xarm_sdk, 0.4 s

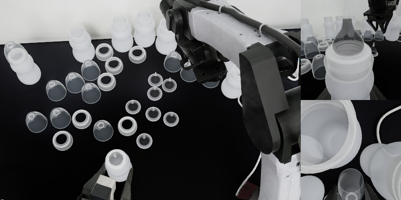R 364 -142 44, 11 -39 -92, -95 -30 2, 35. L 126 62 43, 96 -27 -7, -27 -96 -2, 48. Camera -23 -10 745, 40 1 -92, 4 -100 0
right.set_servo_cartesian([364.0, -142.4, 44.0, 178.9, -23.7, -71.9])
right.set_gripper_position(324)
left.set_servo_cartesian([125.6, 62.3, 43.5, -163.5, -85.9, -32.3])
left.set_gripper_position(447)

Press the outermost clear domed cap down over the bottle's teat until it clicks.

right.set_servo_cartesian([365.0, -141.4, 95.1, 178.9, -23.6, -71.9])
right.set_gripper_position(204)
left.set_servo_cartesian([125.7, 62.6, 43.4, -162.6, -85.9, -33.3])
left.set_gripper_position(334)
